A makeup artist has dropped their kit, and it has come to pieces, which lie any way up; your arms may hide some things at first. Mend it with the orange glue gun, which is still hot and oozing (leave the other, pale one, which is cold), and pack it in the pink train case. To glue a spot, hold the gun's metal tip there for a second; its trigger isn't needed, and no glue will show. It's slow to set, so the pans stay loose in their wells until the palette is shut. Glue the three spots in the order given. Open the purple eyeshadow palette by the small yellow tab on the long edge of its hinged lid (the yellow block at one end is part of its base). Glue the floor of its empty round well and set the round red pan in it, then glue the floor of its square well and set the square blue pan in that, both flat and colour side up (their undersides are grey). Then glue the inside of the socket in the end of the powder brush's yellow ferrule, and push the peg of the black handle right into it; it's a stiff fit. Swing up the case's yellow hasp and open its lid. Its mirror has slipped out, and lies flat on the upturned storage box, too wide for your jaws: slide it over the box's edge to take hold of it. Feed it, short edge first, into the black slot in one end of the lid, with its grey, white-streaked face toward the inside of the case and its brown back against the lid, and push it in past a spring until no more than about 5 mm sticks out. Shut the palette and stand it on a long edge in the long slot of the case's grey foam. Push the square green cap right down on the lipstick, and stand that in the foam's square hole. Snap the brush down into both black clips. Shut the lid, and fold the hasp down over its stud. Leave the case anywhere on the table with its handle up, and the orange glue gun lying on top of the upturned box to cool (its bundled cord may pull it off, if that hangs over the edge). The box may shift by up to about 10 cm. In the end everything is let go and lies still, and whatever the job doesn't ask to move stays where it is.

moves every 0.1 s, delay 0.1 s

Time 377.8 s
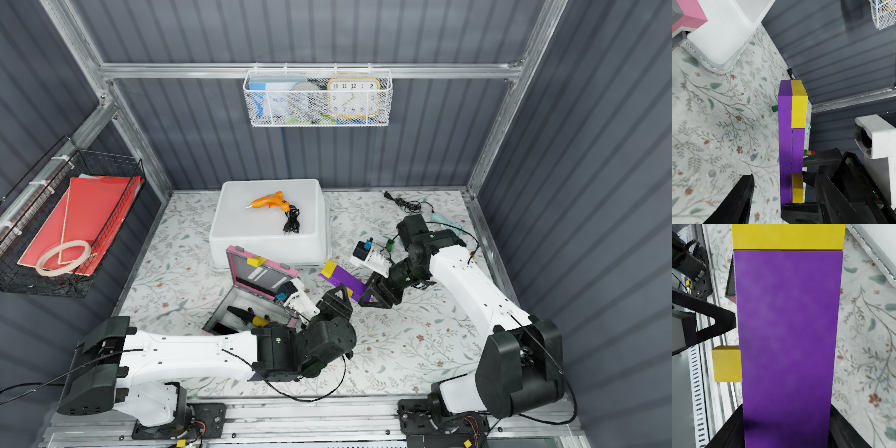C550 R517676340431572494531537588048 L502664337529537588552416518043

L499497500
hold
hold
hold
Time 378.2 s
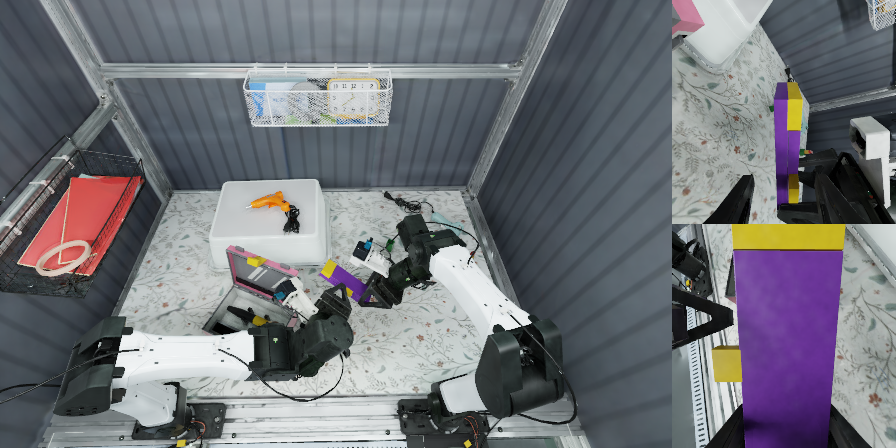C550 R517676340431572494531537587048 L502663337530536588551416517043

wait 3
L501502506
L503503511500500499500
L504504514
L505505511
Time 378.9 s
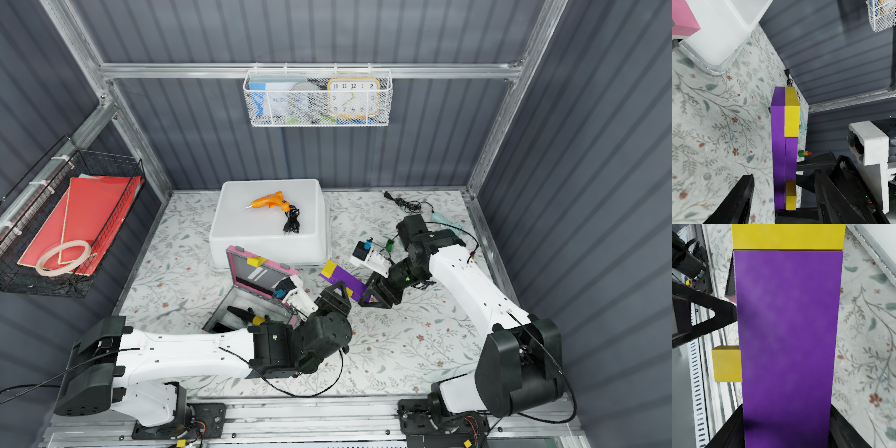C550 R517676340431572494531537587048 L501663339530536588550415517043

L506507508
L507510507
L507511507
L507513507
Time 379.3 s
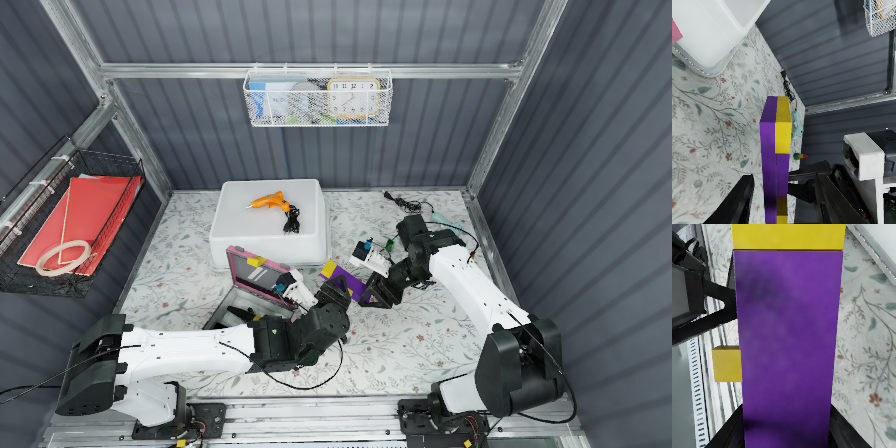C550 R517676340431572494531537587048 L502662342531535589548414517043

L506512506
L506510506
L505509505
L505509503
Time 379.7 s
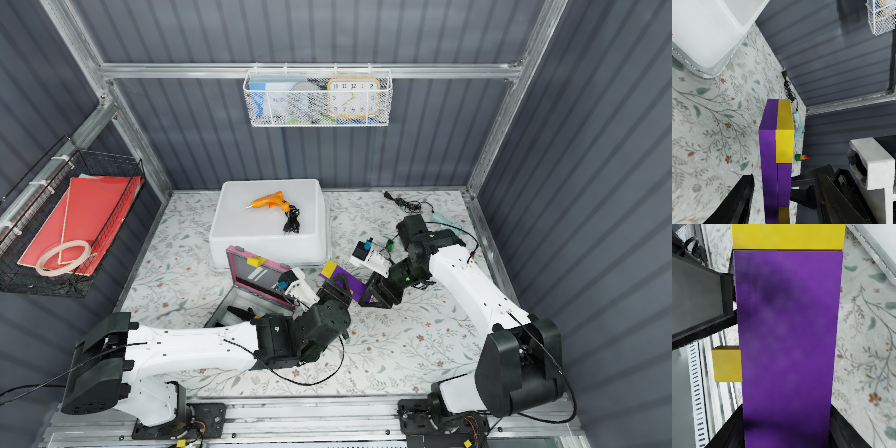C550 R517676340431572494532537587048 L503663343531535588549414517043

L505509502
L505509501
L504509501
L504509501
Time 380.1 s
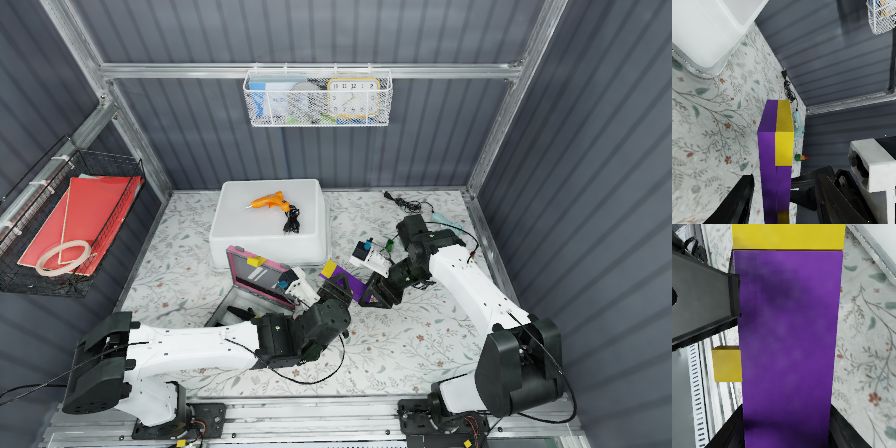C550 R517676340431572494532537587048 L503664344531535588549415517043

L503507501
L502503501
hold
hold
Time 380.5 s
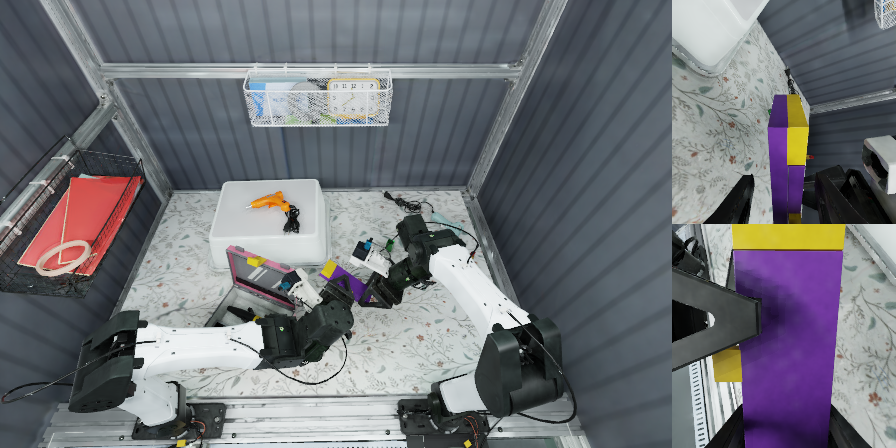C550 R517676340431572494532537587048 L504666344531536588551416517043

hold
L501499500499500500492
L501499500499500499492
L501499500499500499484
L500498500499500500484
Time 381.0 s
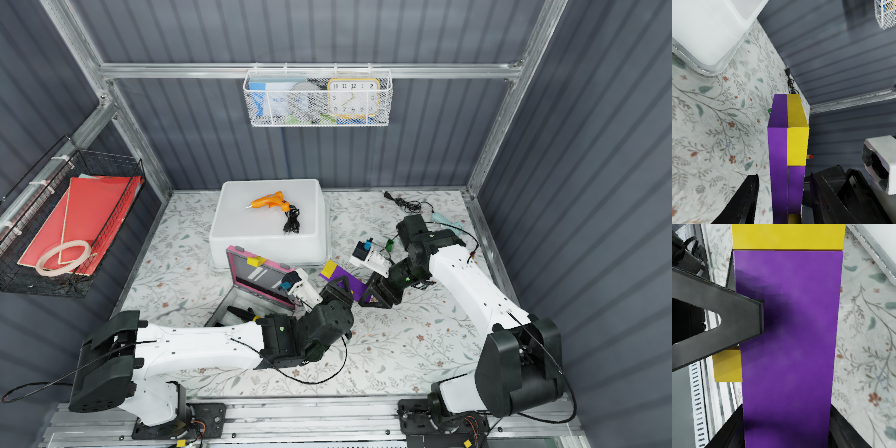C550 R517676340431572494531537587048 L504666344531536588551416517031

L500498500500499500484
L500498500500499499486
L500499500500499500488
L500499500500499500492
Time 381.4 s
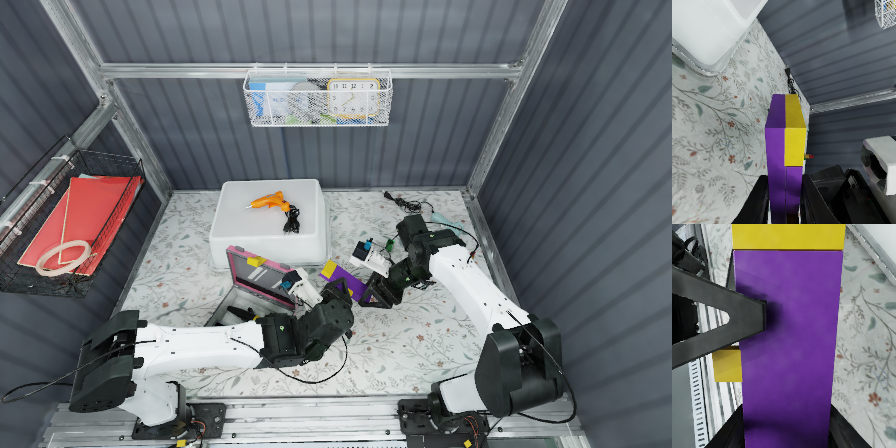C550 R517676340431572494531537587048 L504666344531537588551416517019

L500499500500499500492
L499499500500500500492
hold
hold
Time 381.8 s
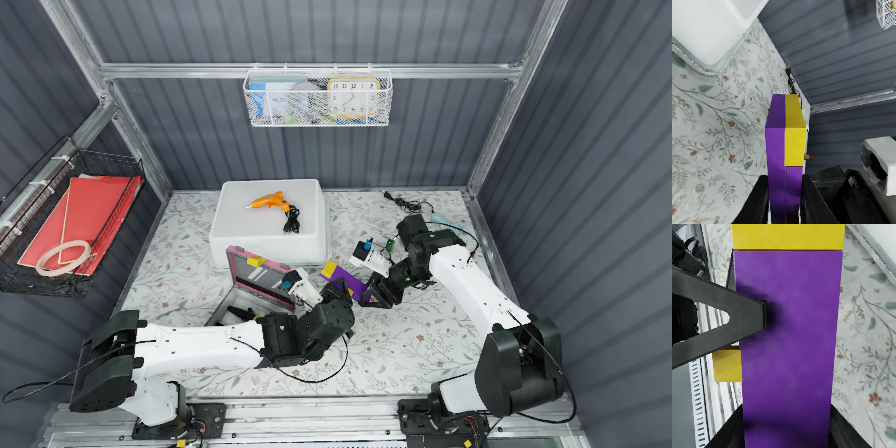C550 R517676340431572494531537587048 L504666344531537588551416518019

hold
R500500500500500500516
R500500500500500500516
R500500499500500500512
L501498500
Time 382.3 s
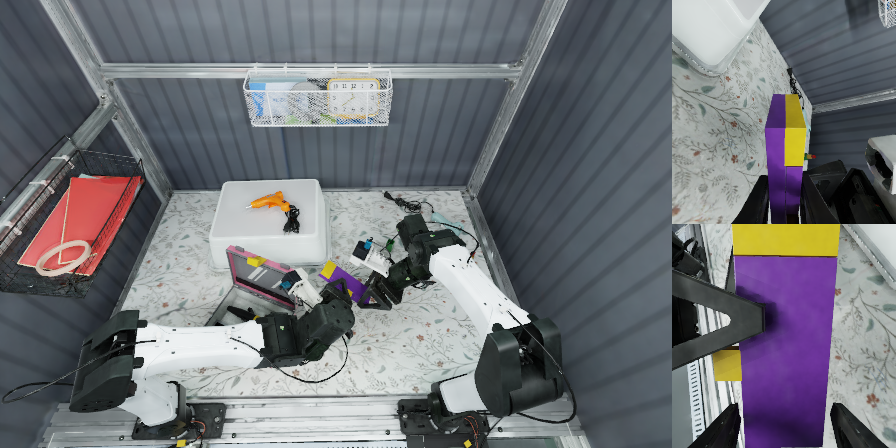C550 R517676340431572495531536588063 L504666344530538588552416518019

L501497500
L501497501
R514485500 L501498500
R527471501 L501498500
R525473501 L501498500
R514486495498498500500 L501498500
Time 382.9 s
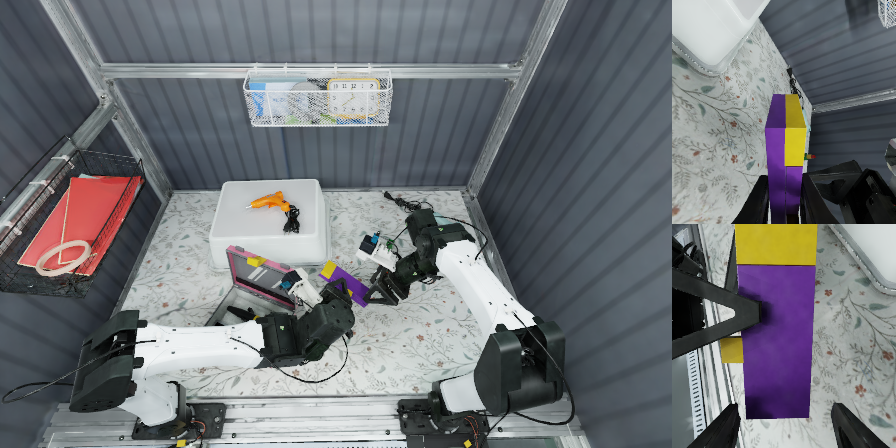C550 R524669344431572501534532588063 L504666344530537588551416518019

R503501488495496500500
R500503489495497500500
R499502493496498500500
R499502495496499500500
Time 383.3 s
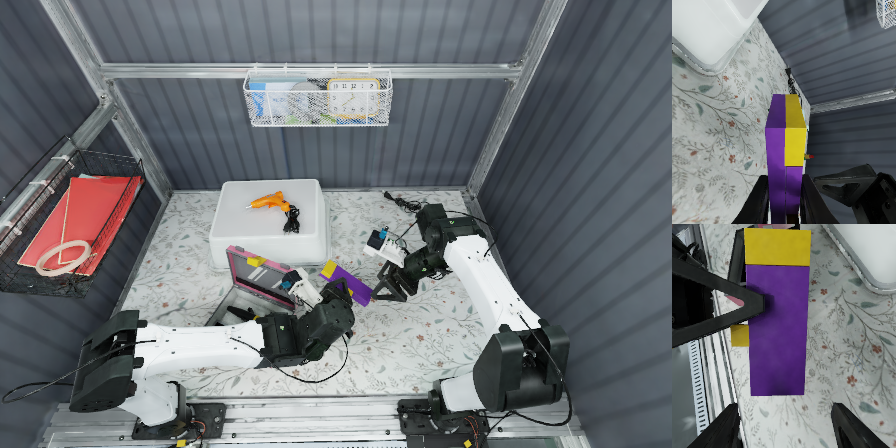C550 R525668342431573497533534588063 L504666344531537588551416518019

R499502496497499501500
R499501498
R499499498
R499500499
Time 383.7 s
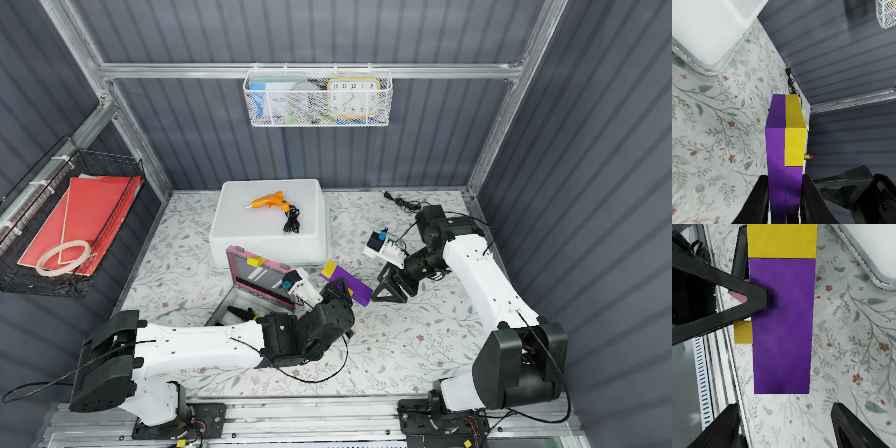C550 R525669341431572495532536588063 L504666344531537588551416518019

hold
hold
hold
R508503513502501496494 L498498501501502504490
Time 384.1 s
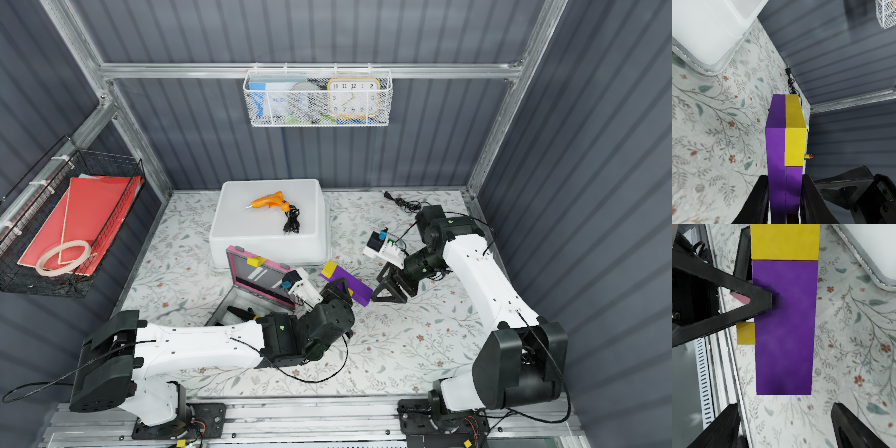C550 R524669341431572495531536588063 L504666344531537588551416518019

R516506526503502493494 L497495502501503509490
R523508537505502490488 L496493503501505513490
R522506531506502490488 L496492503501504511490
R525507529506501489488 L497487503501505512490
